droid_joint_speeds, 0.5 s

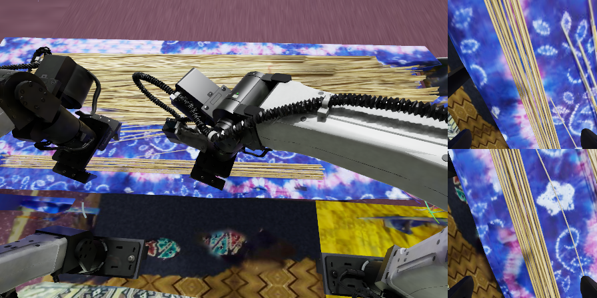R joints 58 109 87 -52 -4 -17, 215 50 98, 9 27 -96, 96 -27 1, 94. L joints -5 74 53 -65 -5 -79, 211 305 97, 7 8 -99, 96 -28 5, 94. Camera 37 0 542, 42 5 -91, 7 -100 -3

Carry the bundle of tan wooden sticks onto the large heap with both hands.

[0.07, 0.36, 0.22, 0.08, -0.09, -0.25, 0.00, 0.02, 0.13, -0.13, 0.17, 0.07, -0.29, 0.00]
